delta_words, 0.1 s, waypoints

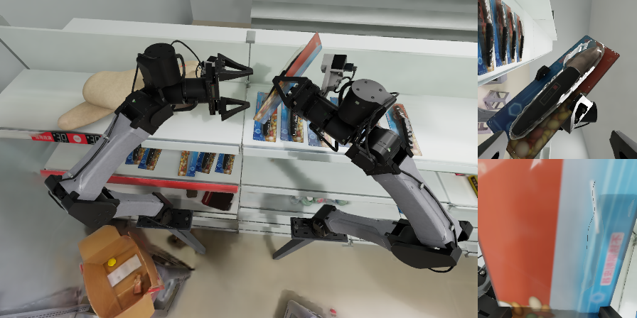R 108 338 402, -65 1 76, 50 76 42, 61. L 19 338 389, 100 2 8, 2 -100 3, 91. Camera 842, 1 86 51, 100 -1 0

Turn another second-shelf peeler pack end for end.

R left 1 down 1 away 1 tipnear 28 tipleft 32 close 40 L away 1 tipaway 0 open 1
